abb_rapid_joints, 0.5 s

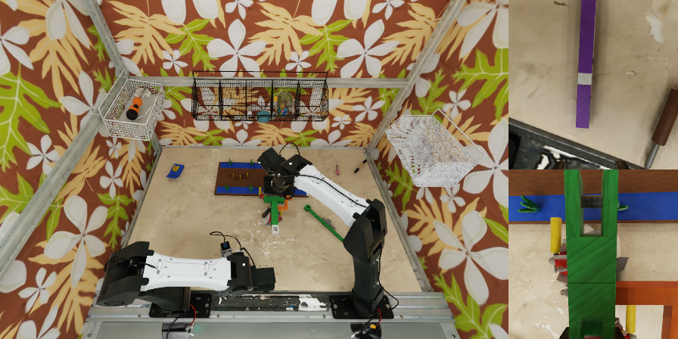R joints 42 115 111 -67 9 42, 359 -16 162, 32 9 -94, -1 -99 -10, 22. L joints -83 78 49 -69 -16 -104, 68 135 72, 25 17 -95, 34 -94 -7, 32. Camera -109 64 874, 63 0 -78, 0 -100 1
T_ROB_R: MoveAbsJ [41.6,114.7,111.2,-67.4,8.7,42.2], vmax, fine, tool0;
T_ROB_R: g_MoveTo 21.9;
T_ROB_L: MoveAbsJ [-83.2,78.0,48.6,-68.6,-16.4,-103.8], vmax, fine, tool0;
T_ROB_L: g_MoveTo 32.1;

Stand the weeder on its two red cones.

T_ROB_R: MoveAbsJ [42.1,114.7,107.6,-68.8,10.3,41.7], vmax, fine, tool0;
T_ROB_R: g_MoveTo 0.0;
T_ROB_L: MoveAbsJ [-89.8,75.8,45.0,-68.9,-25.5,-111.0], vmax, fine, tool0;
T_ROB_L: g_MoveTo 32.6;
